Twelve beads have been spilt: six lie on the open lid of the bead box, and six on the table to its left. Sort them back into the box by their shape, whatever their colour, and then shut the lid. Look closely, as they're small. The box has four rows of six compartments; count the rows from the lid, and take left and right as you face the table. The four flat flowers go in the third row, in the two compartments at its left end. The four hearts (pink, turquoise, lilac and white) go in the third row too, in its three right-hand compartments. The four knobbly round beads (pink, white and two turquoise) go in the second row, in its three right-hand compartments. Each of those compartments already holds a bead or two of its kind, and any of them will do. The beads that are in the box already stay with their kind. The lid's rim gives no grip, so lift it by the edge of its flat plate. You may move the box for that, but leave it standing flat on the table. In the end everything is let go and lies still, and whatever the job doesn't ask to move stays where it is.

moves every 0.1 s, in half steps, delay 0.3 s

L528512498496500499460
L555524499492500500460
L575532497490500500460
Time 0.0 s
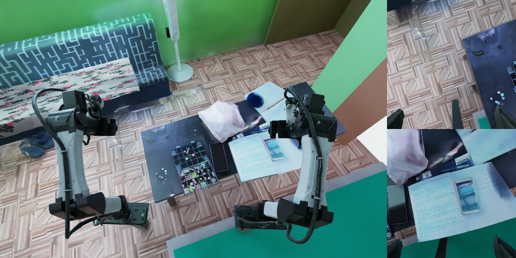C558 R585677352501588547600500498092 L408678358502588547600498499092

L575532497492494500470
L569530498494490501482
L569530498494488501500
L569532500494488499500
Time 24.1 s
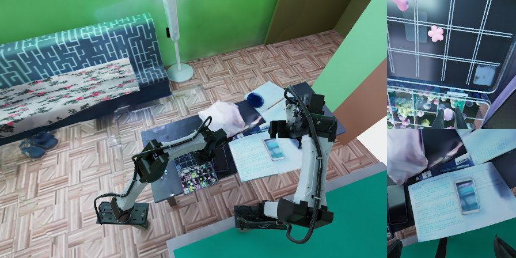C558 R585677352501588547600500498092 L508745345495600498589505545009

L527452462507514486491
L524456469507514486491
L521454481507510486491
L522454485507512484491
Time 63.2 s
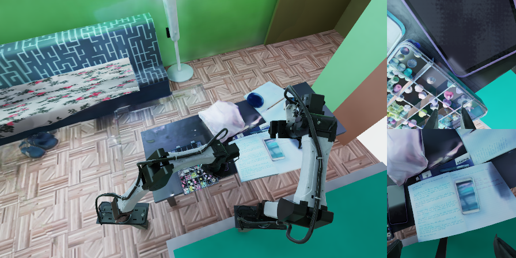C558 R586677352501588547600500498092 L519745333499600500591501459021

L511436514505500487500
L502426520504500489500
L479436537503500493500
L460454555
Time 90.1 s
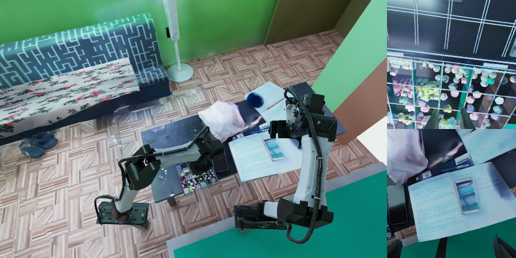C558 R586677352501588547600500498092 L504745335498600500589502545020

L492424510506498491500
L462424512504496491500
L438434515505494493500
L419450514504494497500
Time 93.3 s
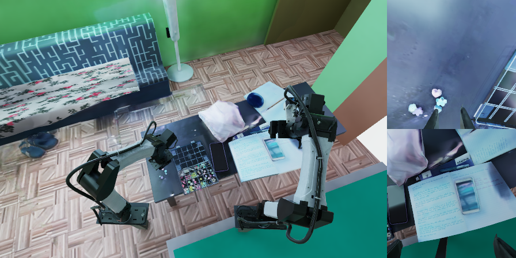C558 R586677352501588547600500498092 L461745344504600506578493562020

L477516486495496505500
L477516486495496505500
L477516486495496505500
L482510491497496505500
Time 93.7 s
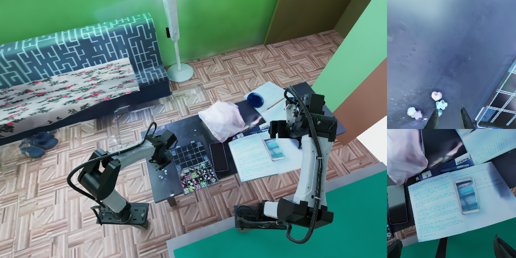C558 R586677352501588547600500497092 L461746344504600505578493563020

L489504496
L494502499
L494500499
L496500501
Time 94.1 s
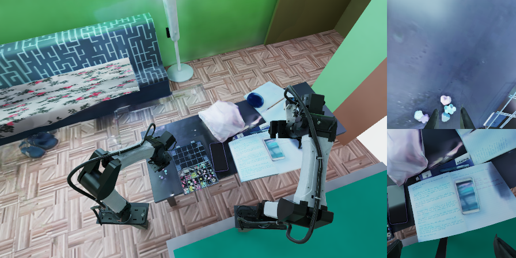C558 R586677352501588547600500497092 L459748343503600503577496564020

hold
hold
hold
L498504500498500500500
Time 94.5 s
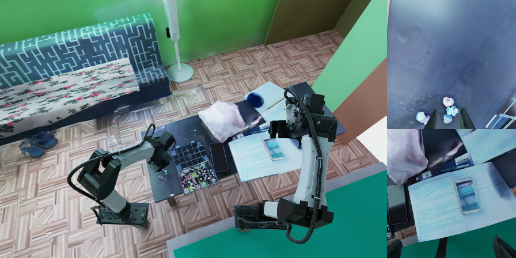C558 R586677352501588547600500497092 L458748342502600503577497564020

L496510503496500503500
L496516501
L498520500495502503500
L500516500
L500518500
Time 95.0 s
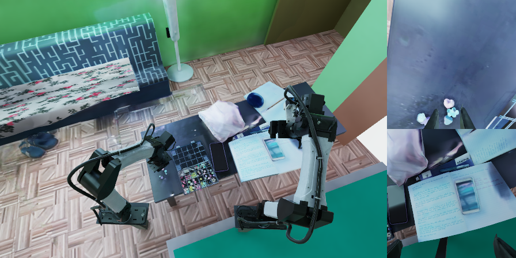C558 R586677352501588547600500497092 L457748343501600503576497565020

L502520502496502503500
L502518500495502503500
L500514498
L502506500
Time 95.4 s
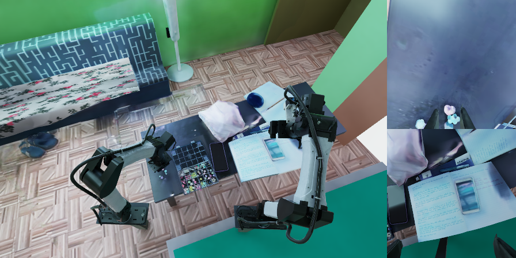C558 R586677352501588547600500497092 L457751343500600502576499565020

L502504502
L502504502
L502504502
L502502502
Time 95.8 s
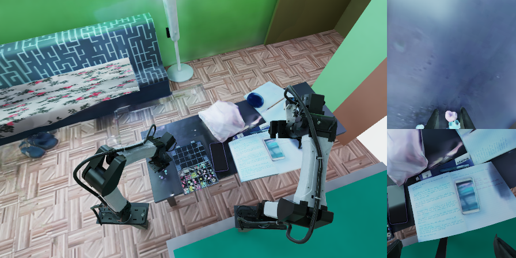C558 R586677352501588547600500497092 L457752343499600500576501565020

L502502502
L504502501
L502502502
L502502502
L504502501
L504502501
L502502502
L502502502500502500486
L504502501500502500486
L502502498498502500494
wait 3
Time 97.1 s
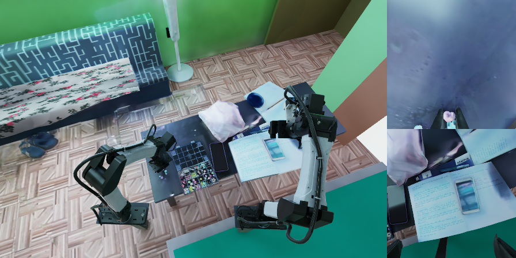C558 R586677352501588547600500497092 L457752343499600500576500565011

L507478507509500494490
L513452514518500488490
L519434512516502489490
L524420507514504489490
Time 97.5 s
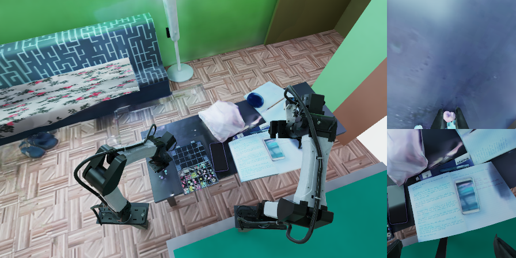C558 R586677352501588547600500497092 L457752343499600500576500564011

L549426500511504492490
L577430497511506492490
L584438491511506492490
L585454489507502494490
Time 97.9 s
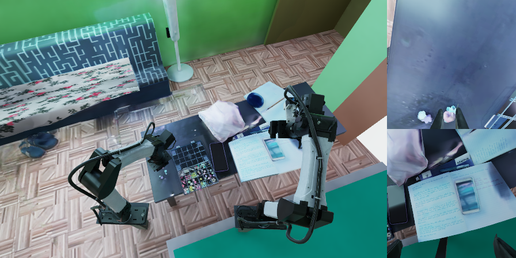C558 R586677352501588547600500497092 L459745343501600502577498563011

L584468483
L590474480504500497490
L592474479504500497490
L592476479505500497490
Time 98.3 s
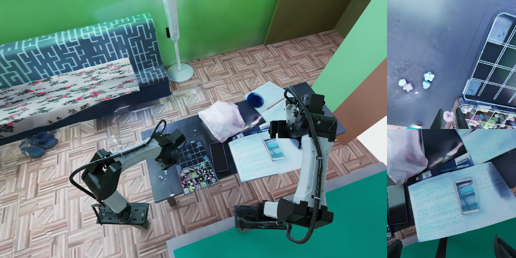C558 R586677352501588547600500497092 L470739341503600504581496559011

L582480481505498497490
L578484480504500497490
L580486480502502498490
L578490480502504498490
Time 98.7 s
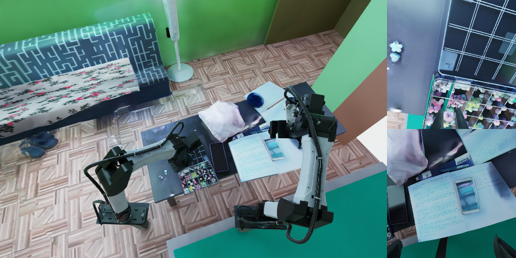C558 R586677352501588547600500497092 L486738337501600503583497555011

L573490479502504498490
L562492481502504498490
L556492483502506498490
L546494485502506498490
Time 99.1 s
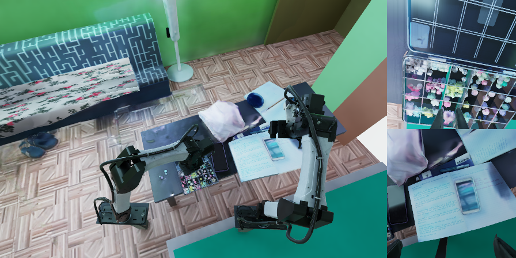C558 R586677352501588547600500497092 L497739334499600502585500552011

L542494485501508496490
L534496487499508496490
L530496488500510498490
L524492489499508496490
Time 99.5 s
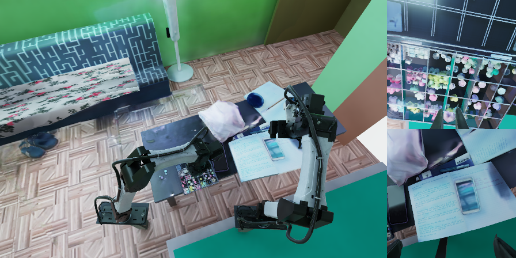C558 R586677352501588547600500497092 L502741333498600501587501549011

L520492488499508496490
L518492488501508494490
L518494490501506494490
L516498489499506496490
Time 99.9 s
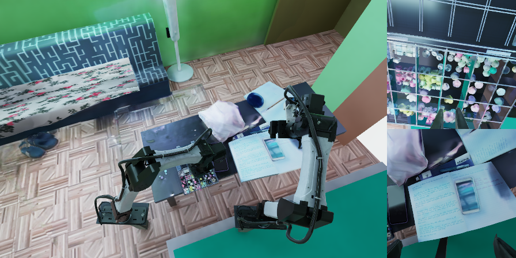C558 R586677352501588547600500497092 L504743332497600501588503547011

L516502489499504496490
L516504489501504494490
L516496489501504494490
L509494484
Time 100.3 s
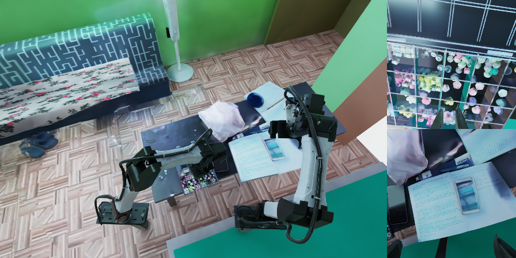C558 R586677352501588547600500497092 L504744332496600500589504546011

L505494483
L505494483
L505494483
L505494483
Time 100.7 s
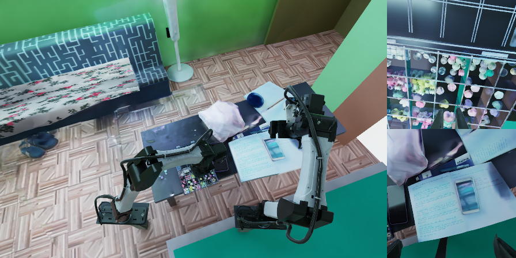C558 R586677352501588547600500497092 L506745333497600501589502546011

L503494487
L502494491
L501492496
L502492498
L502492500
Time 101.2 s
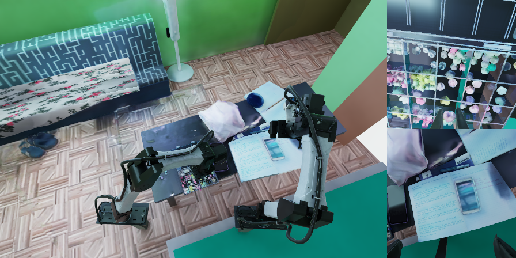C558 R586677352501588547600500497092 L506745331497600500590502544011

L502492500
L502490502
L502490502
L502490502
L502492502
hold
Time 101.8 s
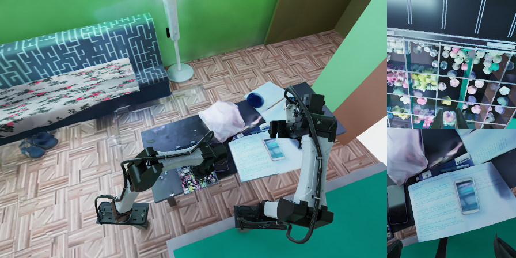C558 R586677352501588547600500497092 L506745331497600500590503544011

hold
hold
L500500500500500500514
L500500500500500500514
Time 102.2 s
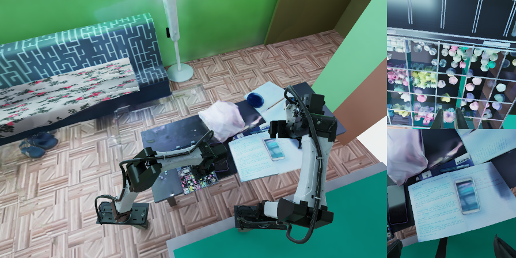C558 R586677352501588547600500497092 L506745331498600501590502544011

L502500500500500500510
hold
hold
hold
L511478506502500491500
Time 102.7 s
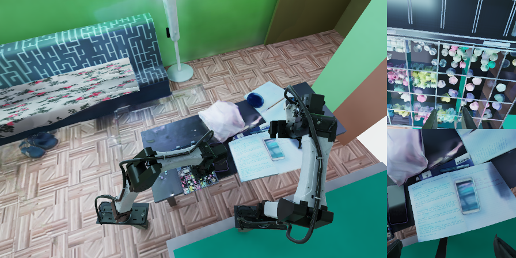C558 R586677352501588547600500497092 L506745331498600501590502544023

L523454512507500484500
L513436514507500486500
L501428514506502489500
L471440518505504493500
L446452523503506495500
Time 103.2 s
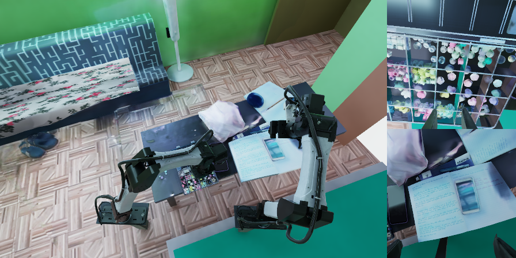C558 R586677352501588547600500497092 L507742331501600501590499544023

L429466525502506500500
L413488526499506504500
L409502525499506506500
L403506524499508506500
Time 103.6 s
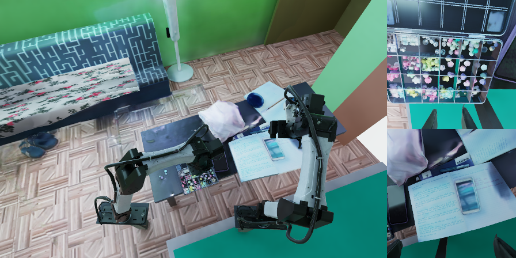C558 R586677352501588547600500497092 L502730332507600504591492541023

L432506518499506504500
L437508519500508502500
L428518519498508502500
L417520521499506504500
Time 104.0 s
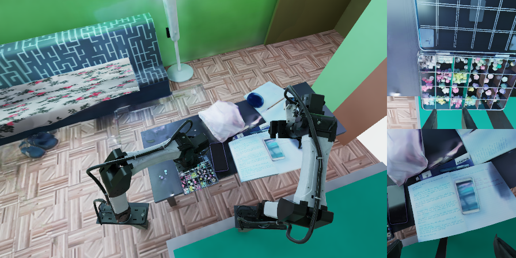C558 R586677352501588547600500497092 L490730334504600503592495540023

L415524521500508502500
L417530521500512502500
L422536516499512504500
L431540514499514504500
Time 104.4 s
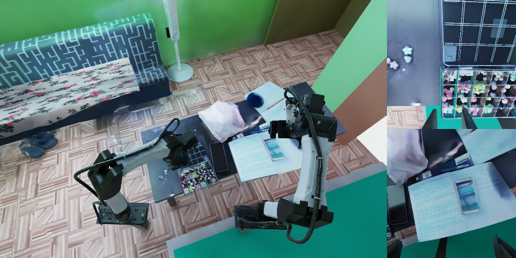C558 R586677352501588547600500497092 L479731337505600503593495537023

L445540511499514504500
L453540510499514504500
L465538507499514504500
L470538504499512504500
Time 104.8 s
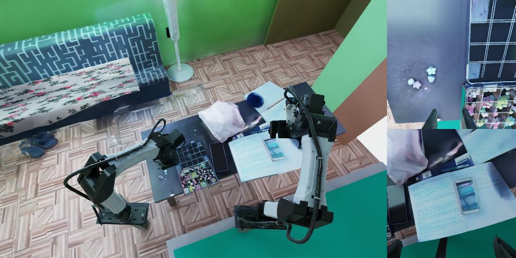C558 R586677352501588547600500497092 L466736340504600504595495532023

L478534502499512504500
L480532502497510507500
L482524504497506505500
L482526504497504505500
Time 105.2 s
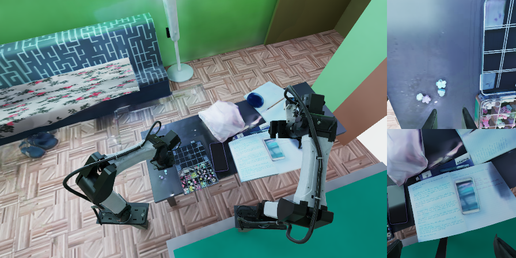C558 R586677352501588547600500497092 L464741340504600504597495526023

L482530502497502507500
L484532501495500507500
L484534501495500507500
L484536499495498507500
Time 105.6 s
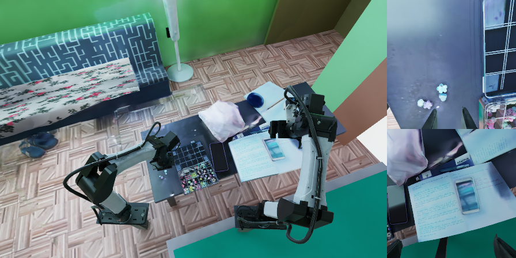C558 R586677352501588547600500497092 L463742340505600505598494521023

L481536498493498507500
L481532498493498507500
L484528499495498507500
L484524499495498507500
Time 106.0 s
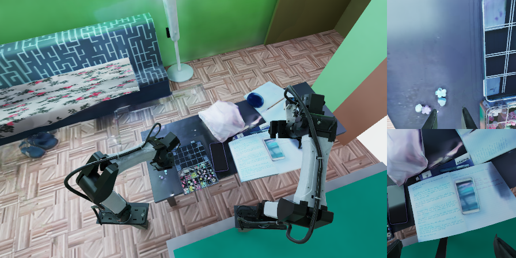C558 R586677352501588547600500497092 L463744341506600505598493520023

L484524499495496507500
L484522499495496507500
L484522499493496507500
L484518501495496507500
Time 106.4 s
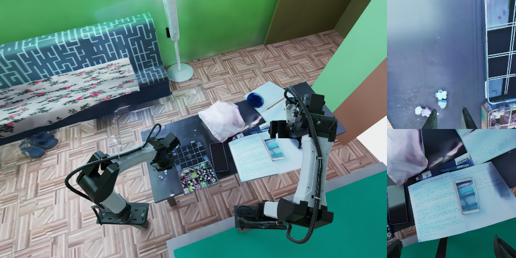C558 R586677352501588547600500497092 L463745341506600505598494519023

L490512502
L494504501
L496502501
hold
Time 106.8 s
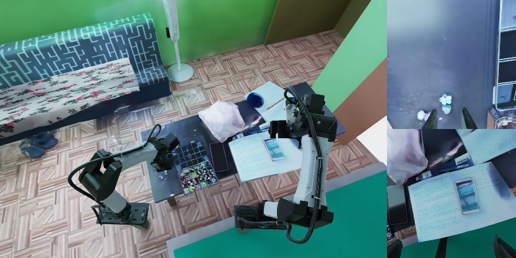C558 R586677352501588547600500497092 L462747340503600503598497521023

hold
hold
hold
L500508500498500500500
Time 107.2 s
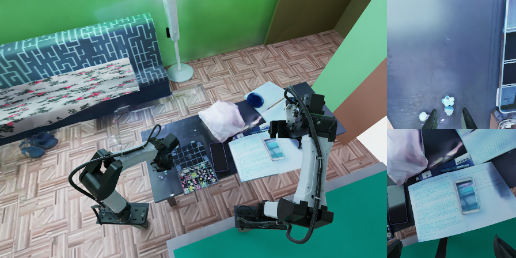C558 R586677352501588547600500497092 L461748340502600503598497521023

L500514500496500503500
L500512498
L500512500
L502510502498500500500
L500510498
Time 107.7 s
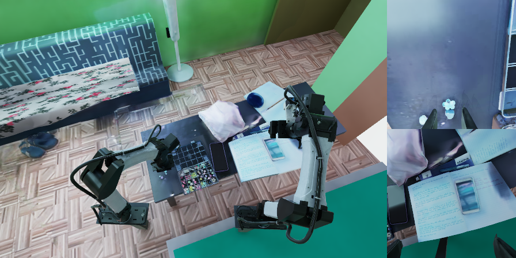C558 R586677352501588547600500497092 L461749340500600501598499521023

L500512498496500503500
L502512500
L502510502
L502504502
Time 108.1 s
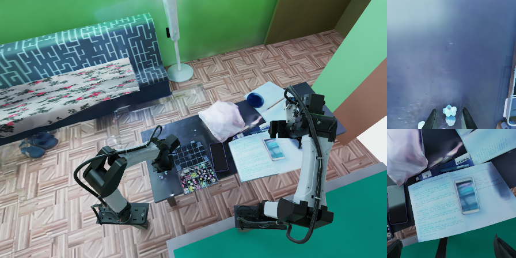C558 R586677352501588547600500497092 L461751340500600500598500521023

L502504500
L502504500
L502504500
L502504500
L502504500
L502504500
L502504500
L502504500
L502504500
L502504500
L502504500
L502504500
L502504500498500500484
L502504500498500500484
L500504498498500502494
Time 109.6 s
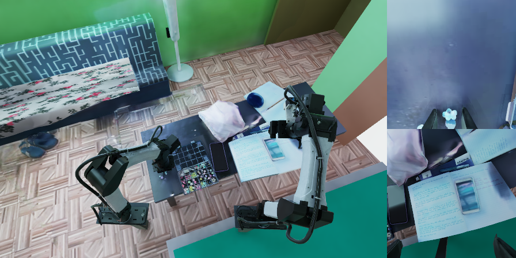C558 R586677352501588547600500497092 L461752340499600500598501521023

L500504498498500502495
L500504498498500502495
L500504498498500502495
L506478507507500494490
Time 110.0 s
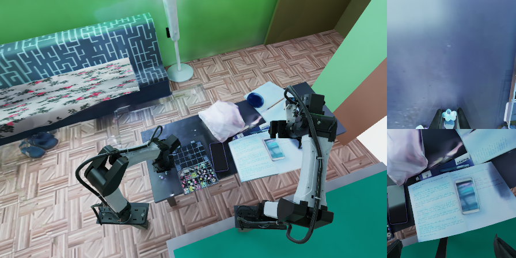C558 R586677352501588547600500497092 L461752340500600500598500521013

L513454514516500487490
L518436509514500489490
L525422501512500489490
L545428483509500492490
